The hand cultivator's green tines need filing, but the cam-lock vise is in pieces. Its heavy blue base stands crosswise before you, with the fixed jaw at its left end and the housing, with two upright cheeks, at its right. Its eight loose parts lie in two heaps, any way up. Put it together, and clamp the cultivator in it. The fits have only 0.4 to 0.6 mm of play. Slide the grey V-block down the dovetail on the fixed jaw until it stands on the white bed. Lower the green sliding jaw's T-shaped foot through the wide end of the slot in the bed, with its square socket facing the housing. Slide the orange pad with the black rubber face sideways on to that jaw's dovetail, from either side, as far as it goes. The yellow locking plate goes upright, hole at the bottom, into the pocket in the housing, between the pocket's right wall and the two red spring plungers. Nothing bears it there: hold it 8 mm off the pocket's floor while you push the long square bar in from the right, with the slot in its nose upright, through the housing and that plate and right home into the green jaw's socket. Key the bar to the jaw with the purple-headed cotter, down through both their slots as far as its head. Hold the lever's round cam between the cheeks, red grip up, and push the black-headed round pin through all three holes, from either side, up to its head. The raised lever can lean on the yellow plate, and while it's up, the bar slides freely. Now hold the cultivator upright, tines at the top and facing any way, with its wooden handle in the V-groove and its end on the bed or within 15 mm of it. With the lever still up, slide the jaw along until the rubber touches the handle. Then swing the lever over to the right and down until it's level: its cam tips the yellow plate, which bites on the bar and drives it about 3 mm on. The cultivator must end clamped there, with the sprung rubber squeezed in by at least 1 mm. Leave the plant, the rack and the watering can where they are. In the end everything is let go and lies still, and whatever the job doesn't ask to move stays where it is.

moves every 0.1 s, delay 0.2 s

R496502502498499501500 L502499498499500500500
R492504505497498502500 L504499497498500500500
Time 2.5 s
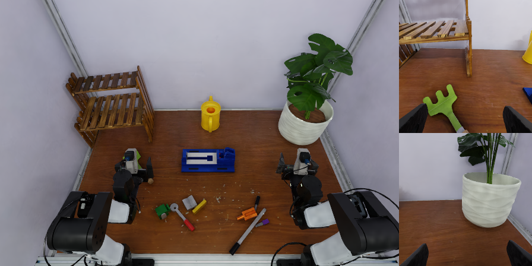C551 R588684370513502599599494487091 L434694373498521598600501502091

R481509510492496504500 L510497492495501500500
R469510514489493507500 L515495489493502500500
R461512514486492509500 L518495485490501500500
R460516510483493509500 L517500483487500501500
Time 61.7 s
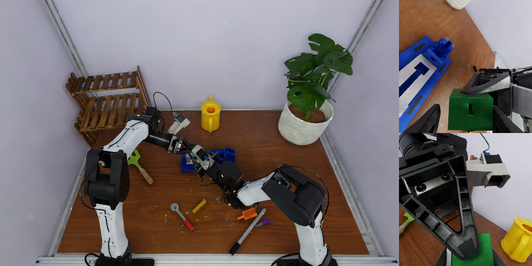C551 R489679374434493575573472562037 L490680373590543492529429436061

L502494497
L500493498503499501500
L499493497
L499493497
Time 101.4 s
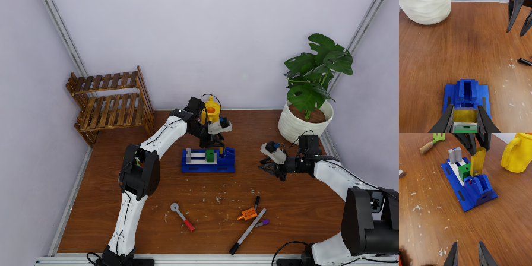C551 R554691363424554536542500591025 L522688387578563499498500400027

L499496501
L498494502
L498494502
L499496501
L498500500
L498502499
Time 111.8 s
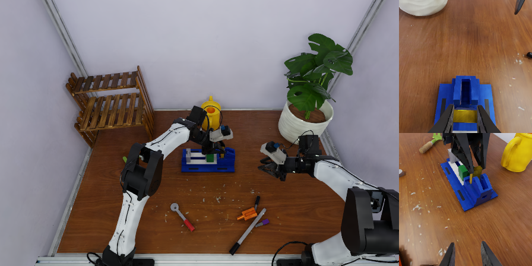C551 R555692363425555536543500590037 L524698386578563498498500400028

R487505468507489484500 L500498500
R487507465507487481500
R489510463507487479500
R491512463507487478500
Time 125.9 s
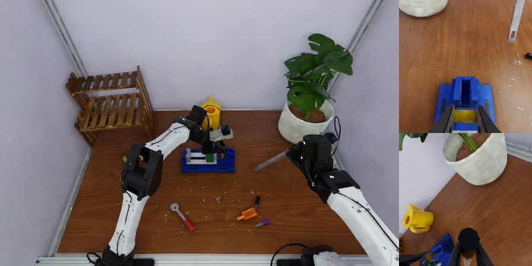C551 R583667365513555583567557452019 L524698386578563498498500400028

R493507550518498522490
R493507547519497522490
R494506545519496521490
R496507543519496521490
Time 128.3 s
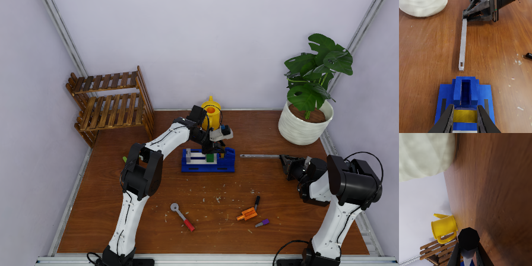C551 R589715386471534589500593464019 L524698386578563498498500400028

R493487497510497501490
R494487498509497501490
R495488498509497500490
R495488499508497500490
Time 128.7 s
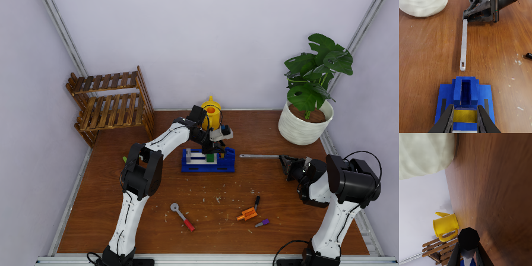C551 R588715386470532590499594466019 L524698386578563498498500400028

R495488499508497500490
R495488499508498500490
R496488499508498500490
R497487501508499500490
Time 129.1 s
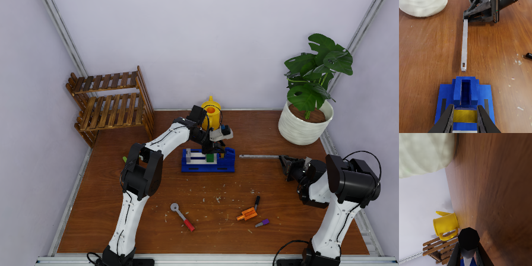C551 R587715385468532589499594466019 L524698386578563498498500400028

R499485504508499499490
R500486504507500499490
R501490503505500499490
R501494502503500499490
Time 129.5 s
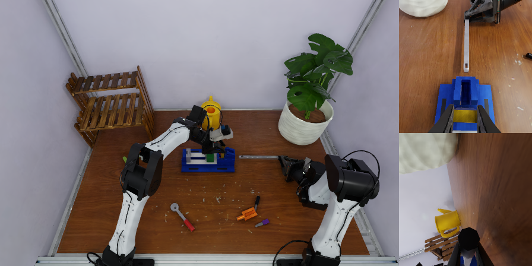C551 R587714385467529590498595469019 L524698386578563498498500400028

R501498501
hold
hold
hold
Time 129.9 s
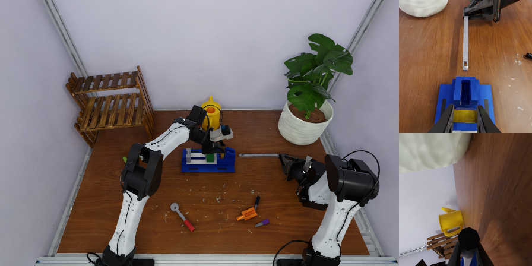C551 R587712386467525591499596473019 L524698386578563498498500400028

R498500500
R496500500
R494501499
R493501499
R494501499
R498500500
hold
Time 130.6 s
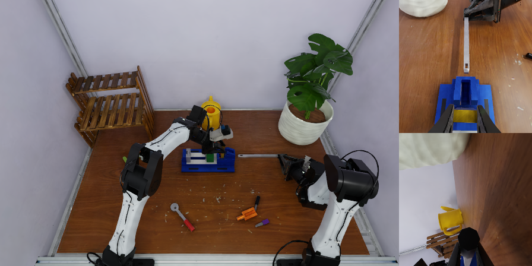C551 R585712386466525590500596473019 L524698386578563498498500400028

hold
hold
hold
R500499500 L500501500
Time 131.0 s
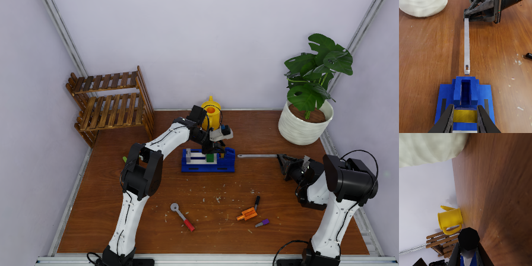C551 R585712386466526591500596473019 L524698386578563498498500400028

R498499500 L500502500
R496499501
R495498501
R494498501
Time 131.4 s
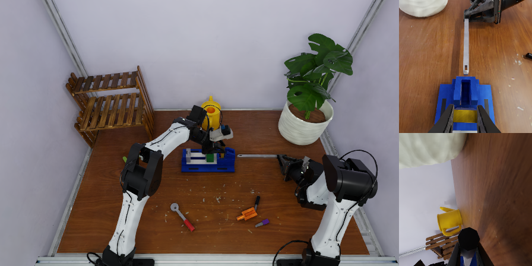C551 R585713385467526591499596472019 L524698386578563498498500400028

R494498501
R495499501
R495499501
R496499501
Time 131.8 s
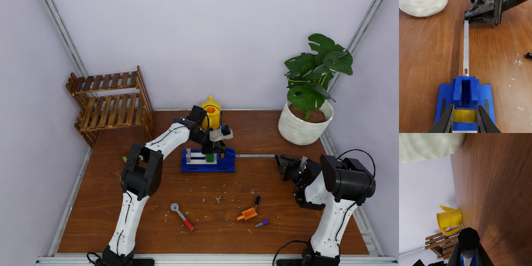C551 R582713386467526591500596472019 L524698386578563498498500400028

R496499500
R496499500
R495500500
R496500500
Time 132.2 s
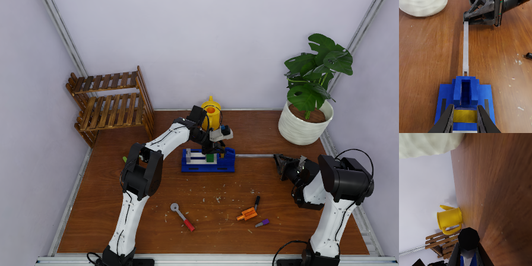C551 R581712386467526591499596473019 L524698386578563498498500400028

R496500500
hold
hold
hold
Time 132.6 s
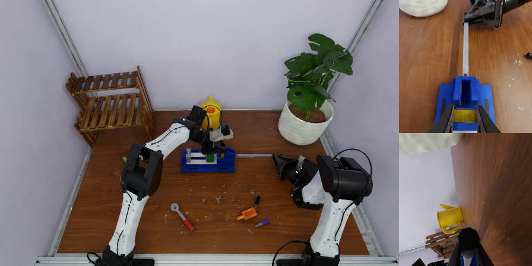C551 R580712386467525591499596473019 L524698386578563498498500400028

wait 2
R500500499500500499509
R499500499
R497500499
R494499499500499499500
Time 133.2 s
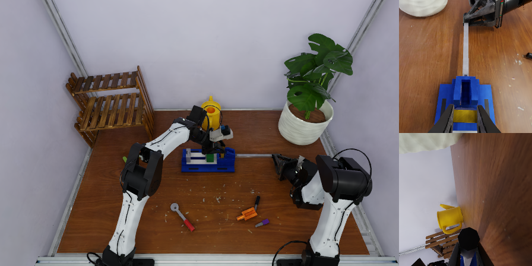C551 R579712386467525591499596473019 L524698386578563498498500400028

R492499499
R491499499
R493499499
R493499499
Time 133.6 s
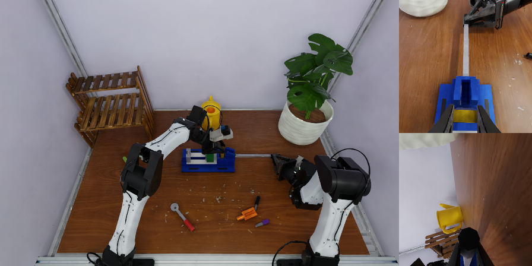C551 R578712386467525591499596473019 L524698386578563498498500400028

R492499499
R492499499
R494499498
R496499499
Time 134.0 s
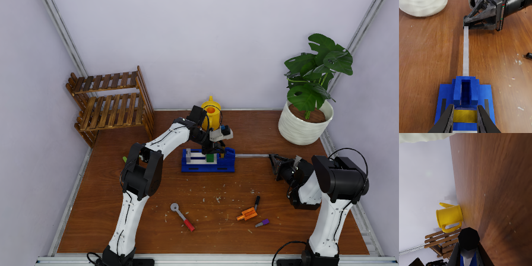C551 R575712386467525591500596473019 L524698386578563498498500400028

R497499499
R497499499
R498499499
R498499499
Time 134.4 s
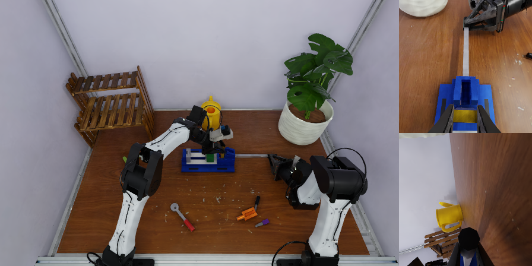C551 R574712386467525591500596473019 L524698386578563498498500400028

R498499499
R498499499
R498500499
hold
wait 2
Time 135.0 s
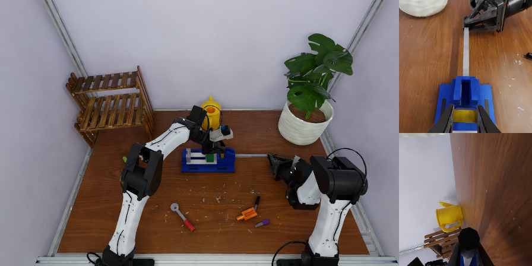C551 R574712386467525591500596473019 L524698386578563498498500400028

R498500499500498500500
R497500499
R494500499
R491501499
R490500499
R491501499
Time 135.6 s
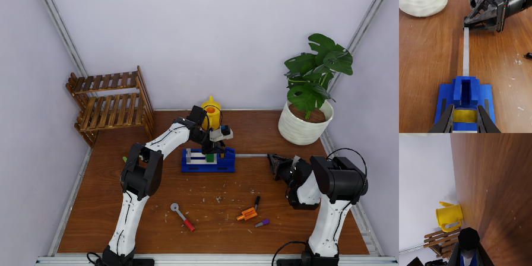C551 R574712386467525591500596473019 L524698386578563498498500400028

R493501499
R496501499
R498501499
hold
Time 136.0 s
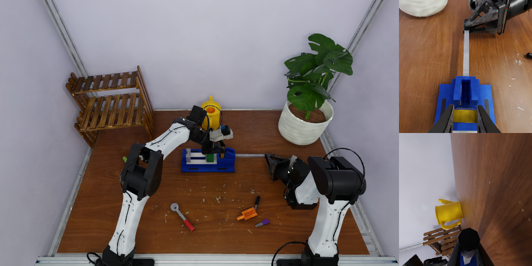C551 R571711386466525590501596473020 L524698386578563498498500400028

hold
R498501500
R497501500
R495501500
R493501500
R493501500
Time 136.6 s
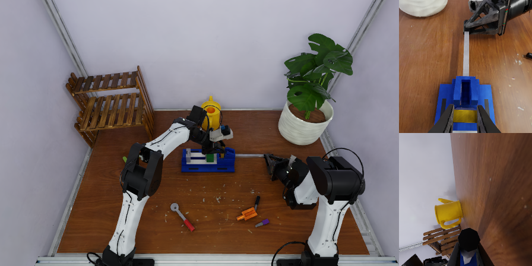C551 R570711385466525590501596473020 L524698386578563498498500400028

R494501500
R495501500
R496501500
R497501500
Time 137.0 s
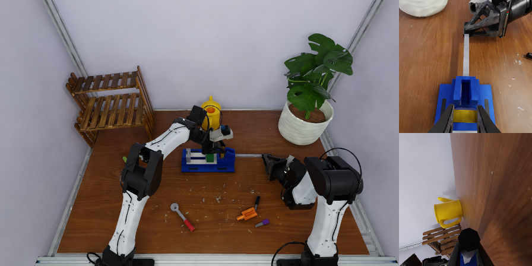C551 R568711385466525590501596473020 L524698386578563498498500400028

R497501500
R497501499
R497500499
R497500499
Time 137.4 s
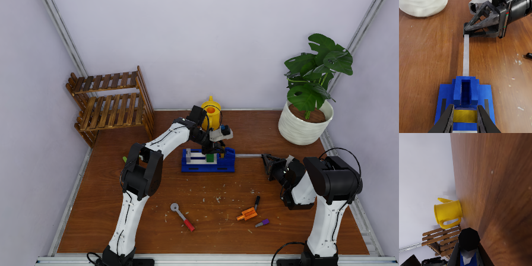C551 R568712386467526591501596473020 L524698386578563498498500400028

R498500500
R498500500
R498500500
R498500500
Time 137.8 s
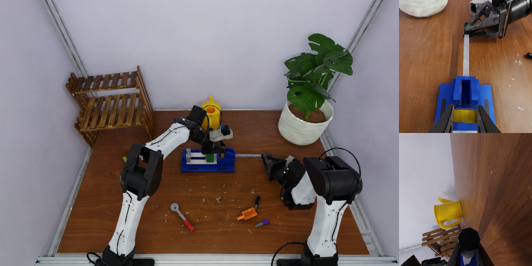C551 R568712386467526591501596473020 L524698386578562498498500400028

R498500500
R498500500
R498500500
R498500500 L500500500500500500514
L500500500500500500509
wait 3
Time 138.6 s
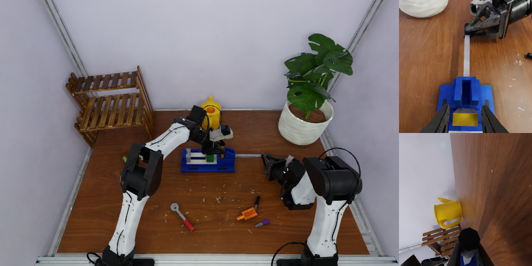C551 R567711386467526591501596473020 L524698386578562499498501400037

hold
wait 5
R498501500 L498498499
R497501500 L497495499
R494501500 L492489499
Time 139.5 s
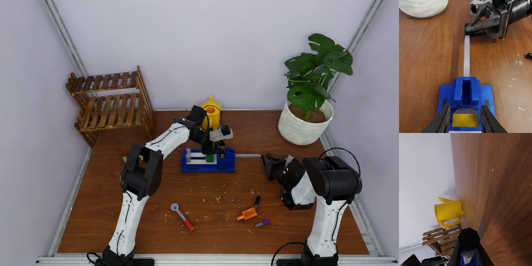C551 R567711385466525591501596473020 L524698386578562499498501400037

R491501500 L489482498
R489501500 L481476497501499499500
R488501500 L474469497503498498500
R491501501 L465473493503496497500
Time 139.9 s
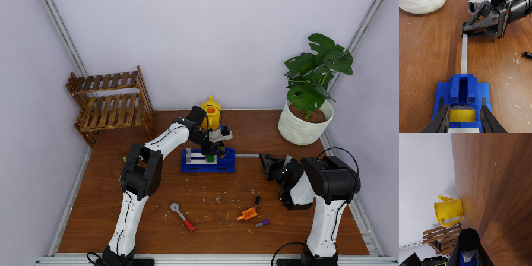C551 R565711385465525590501597474019 L523698385577563497498498400037

R493501501 L459481488502495498500
R495501501 L467491490502496498500
R496501501 L469495492503495498500
R497501501 L469496492504494497500
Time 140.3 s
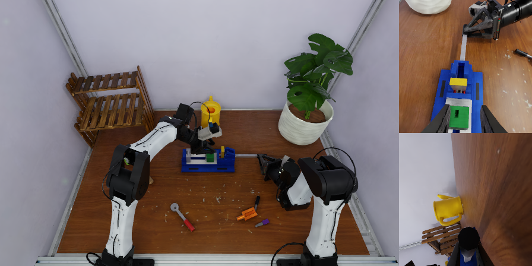C551 R563711385466525591501597474019 L511691382578563502504498400037

R498501501 L465496490504494497500
R498501501 L462492492505493496500
R498501501 L462490493506493496500
R498501501 L463493491505493496500
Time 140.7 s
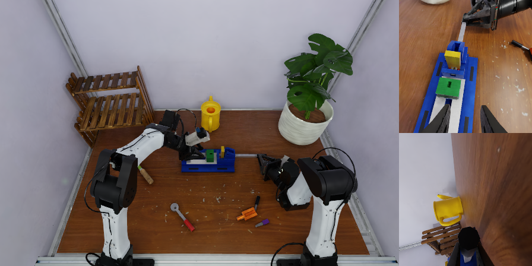C551 R562711385466525591501597474019 L497692377578562508513497401037

L463494490505493496500
R502501500 L462495490505493497500
R504501500 L462496490505494497500
R504501500 L462496490505494497500
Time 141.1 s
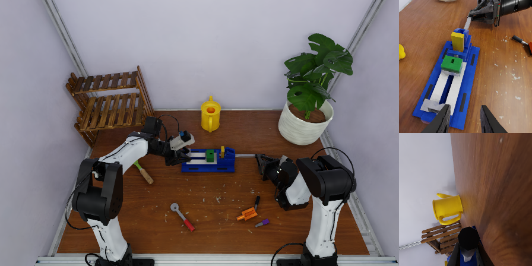C551 R561711386465525590501596473019 L485692373578560515521497402037

R504501500 L462497489504494497500
R504501500 L465498488503495498500
R504501500 L476497491503497498500
R504501500 L481498491502498498500
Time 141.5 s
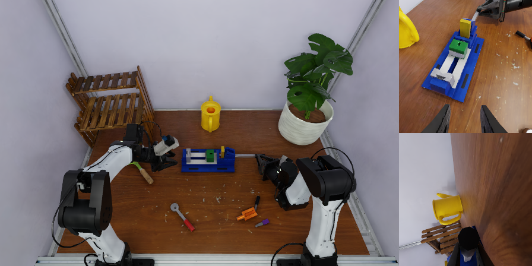C551 R561711385465525590501596473019 L472691369578558524531498405037

R504501500 L484499490501498498500
R503501500 L483500490
L484500491501498499500
L488500491
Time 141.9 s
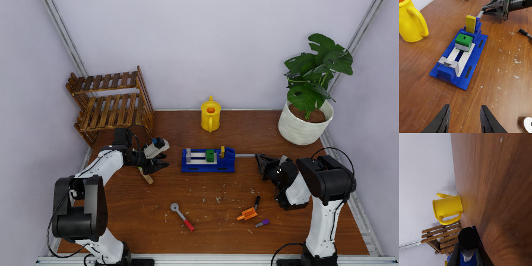C551 R561711385465525590501596473019 L464691367577556529536500407037

L491501491500500499500
L493500492500500499500
L493500493
L493500492499499499500
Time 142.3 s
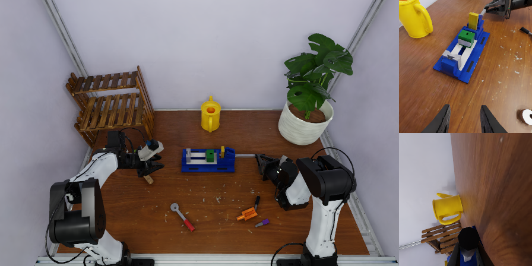C551 R561711385465525590501596473019 L460691366577556532538501408037

L492500493
L495500494
L498500495
L500500495
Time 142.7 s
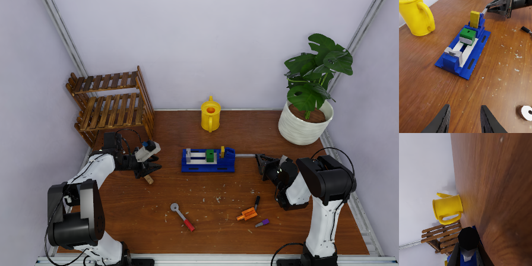C551 R561711385465525590501596473019 L457691365576556533540501408037

L501500496
L501500496
L500500496
L500500497
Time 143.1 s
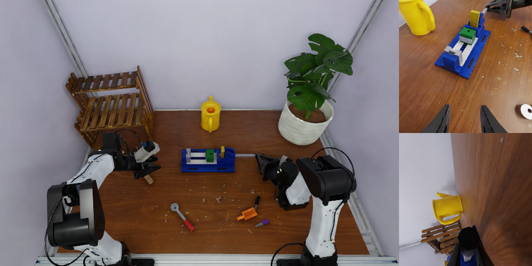C551 R561711385465525590501596474019 L457691365576556533539501408037

L500500498
hold
hold
hold
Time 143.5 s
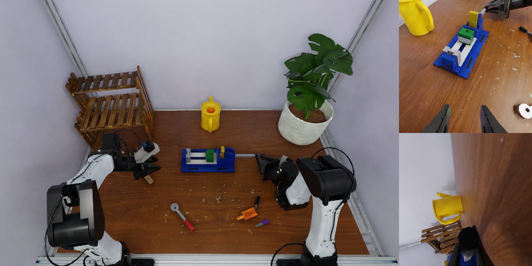C551 R561711385465525590501596474019 L457691364577555532539500408037

hold
R500500500
R499501500
R496500500
R494500500
R491500500
R490500500
R489500500
R487500500
R485500500
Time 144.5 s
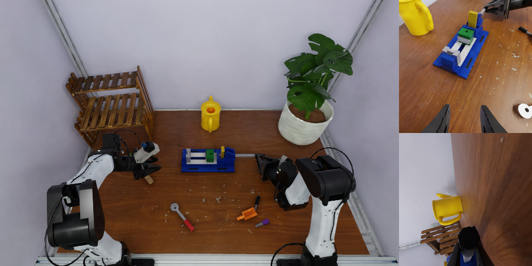C551 R560711386466525591501596474020 L457691364577555532539500408037

R485499500
R485499500499497502500
R485499500499497502500
R485499500499497502500
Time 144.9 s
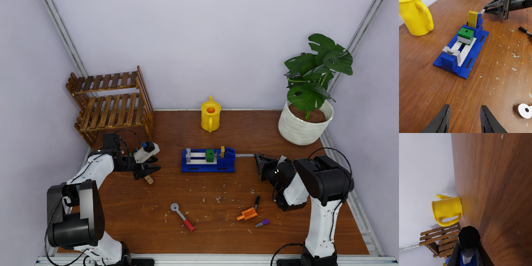C551 R559711386469525591502597474020 L457691364577555532539500408037

R486499500499497502500
R486499500499496502500
R486499500499496502500
R486499500499496502500
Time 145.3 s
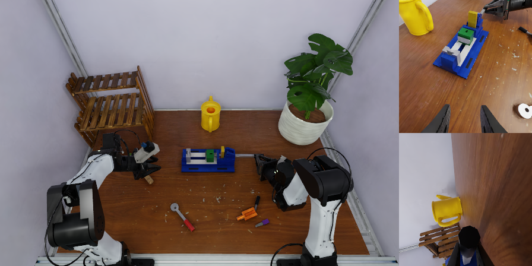C551 R559711386469525592502597474020 L457691364577555532539500408037

R488499500499496502500
R492500500499497502500
R496500500
R498500500
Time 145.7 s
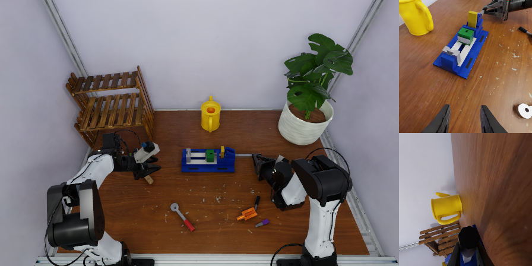C551 R556711386467526591502596473020 L457691364577555532539500408037

R498499500
hold
hold
hold
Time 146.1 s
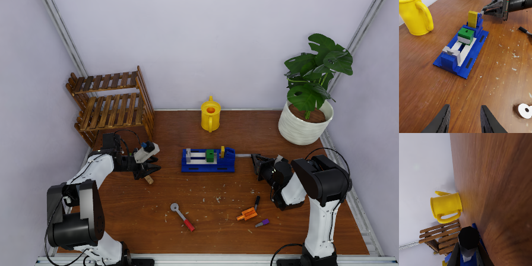C551 R556712386466526590501596473020 L457691364577555532539500408037

R500499500
R499499500
R496499500
R494499500
R491499500
R491499500
R492500500
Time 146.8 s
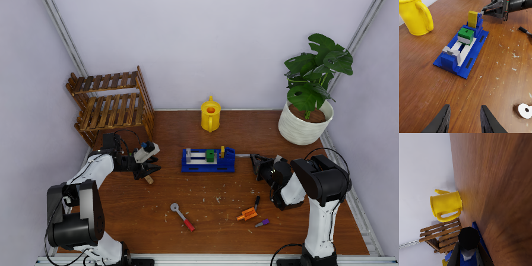C551 R555711386464526590501596473020 L457691364577555532539500408037

R491500500
R491499500
R492499500
R493500500
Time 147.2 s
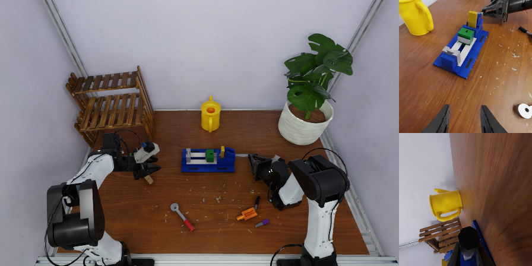C551 R552711386465526590501596473020 L457691364577555532539500408037

R494499500
R495499500
R496499500
R497499500
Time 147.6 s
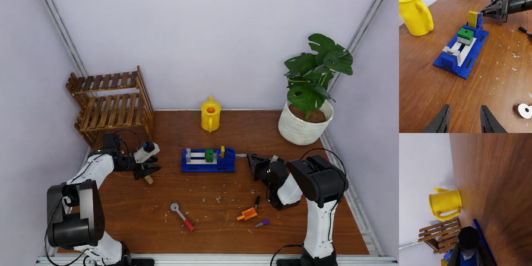C551 R551711386465526590501596472020 L457691364577555532539500408037

R497499500
R497499500
R498499500
R498499500
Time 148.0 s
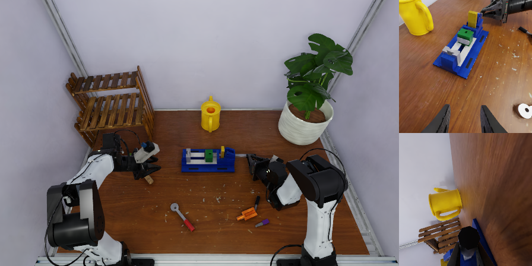C551 R551711386466526590501596472019 L457691364577555532539500408037

hold
hold
hold
hold
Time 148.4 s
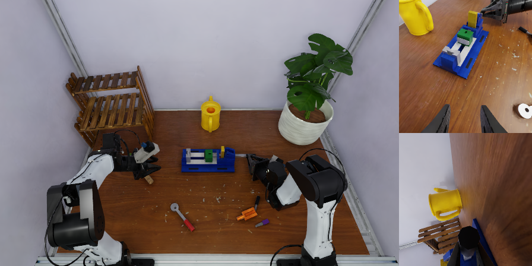C551 R550711386466526590501596473019 L457691364577555532539500408037

hold
hold
R500500500501500500517
R500500500501500500517
R503500501501501500510
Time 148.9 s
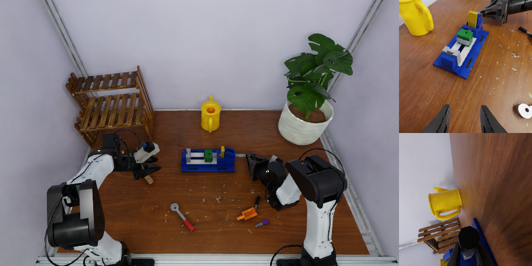C551 R549711385464526590501596473026 L457691364577555532539500408037

R509502503500504499500
R510502503499504499500
R509503503499504499500
R507503502499503499500
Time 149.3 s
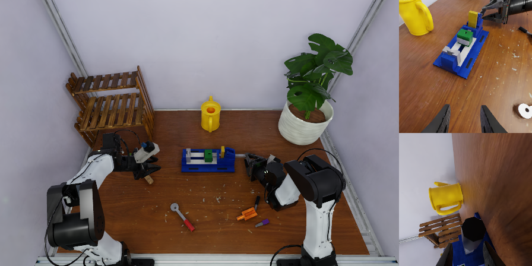C551 R547711385462524589501597474036 L457691364577555532539500408037

R507502502499503499500
R506502498
R505501494
R507499485
R508496477498500500500
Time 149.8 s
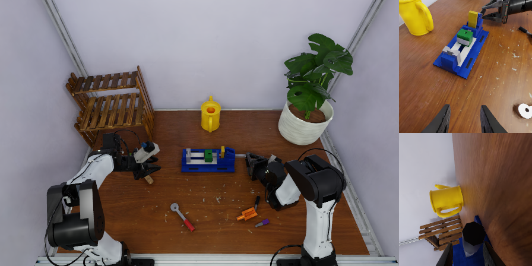C551 R549711385464524590501597474036 L457690364577555532539500408037

R509491473496499499500
R507484473495499499500
R505488472490497498500
R503499468484496496500
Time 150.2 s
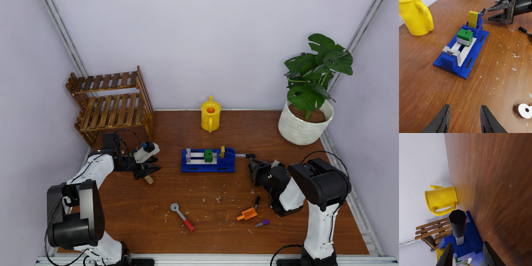C551 R552711379465529589502595470036 L457690364577555532539500408037

R503510465479495495500
R503518462475495494500
R503523460473495494500
R504526458472495493500
